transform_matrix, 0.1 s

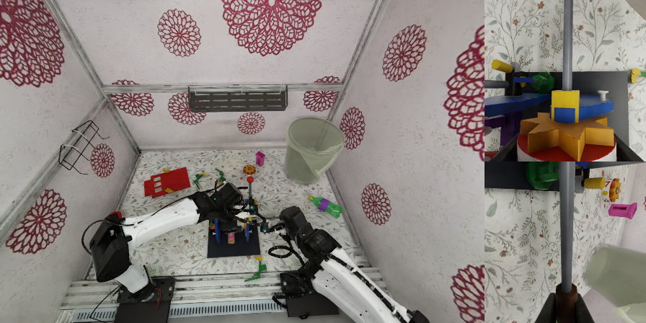R 208 -235 151, 70 6 -71, 71 1 70, 17. L 210 -52 148, 15 -47 -87, -99 -1 -16, 72. Camera -116 -46 884, 65 -3 -76, -4 -100 0
right matrix: -0.052 0.711 0.702 0.208 0.998 0.012 0.062 -0.235 0.036 0.704 -0.710 0.151; gripper: 0.017
left matrix: -0.062 -0.987 0.145 0.210 -0.880 -0.014 -0.474 -0.052 0.470 -0.157 -0.868 0.148; gripper: 0.072

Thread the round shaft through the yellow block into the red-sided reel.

right matrix: -0.061 0.706 0.706 0.210 0.996 0.000 0.086 -0.225 0.061 0.709 -0.703 0.152; gripper: 0.013
left matrix: -0.074 -0.986 0.147 0.210 -0.867 -0.009 -0.499 -0.055 0.493 -0.165 -0.854 0.151; gripper: 0.068
